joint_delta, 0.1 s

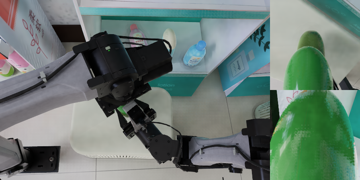R joints 84 93 18 66 47 1, 151 8 132, 79 60 -13, 61 -79 10, 47. L joints -66 102 99 -81 -3 -97, 157 9 189, 11 -6 -99, 52 -85 11, 77. Camera 5 9 703, 31 -6 -95, -2 -100 5

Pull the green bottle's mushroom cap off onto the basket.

R500500500500500501456 L502498489495502496499
